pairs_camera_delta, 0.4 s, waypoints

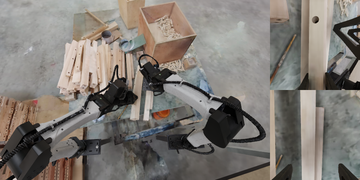R 107 -21 700, 4 6 100, 99 10 -4, 73. L -3 45 663, 63 -1 78, 76 -22 -62, 24. Camera 735, 2 -36 -93

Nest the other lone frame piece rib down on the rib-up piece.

R: position x=-18 y=-7 z=+56 rotation rx=+2.3 ry=-1.8 rz=+0.8 grip=-41 | L: position x=-44 y=-29 z=-41 rotation rx=+7.8 ry=-11.4 rz=+4.6 grip=-24
